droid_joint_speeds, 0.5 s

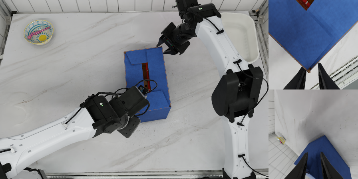R joints 15 137 132 -69 -24 56, 489 -103 109, 13 46 -88, -58 -68 -45, 35. L joints -55 90 68 -50 -6 -16, 210 27 109, 25 -20 -95, -63 -78 0, 30. Camera -7 6 846, 40 0 -91, -1 -100 0

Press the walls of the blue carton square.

[0.00, 0.00, 0.00, 0.00, 0.00, 0.00, 0.62, 0.00, 0.00, 0.00, 0.01, 0.00, 0.00, 0.68]
